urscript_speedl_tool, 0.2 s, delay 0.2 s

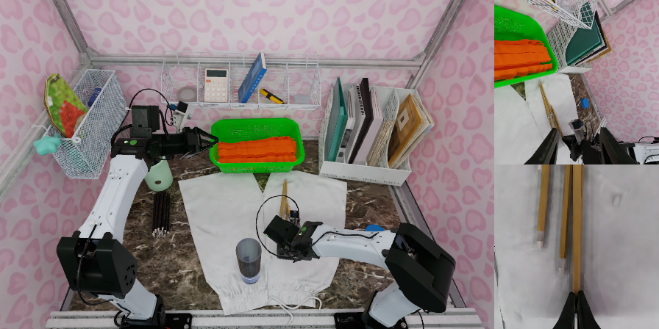R 137 854 347, 2 94 35, 100 1 -7, 5. L -101 533 525, 86 34 39, 49 -77 -41, 42. Camera 876, -1 77 64, 100 1 0

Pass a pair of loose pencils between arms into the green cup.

speedl(in_tool([0.025, 0.006, -0.075, -0.02, -0.01, -0.01]), a=5) # right
rq_move(254) # right
speedl(in_tool([0.000, 0.000, 0.000, 0.00, 0.00, 0.00]), a=5) # left
rq_move(141) # left
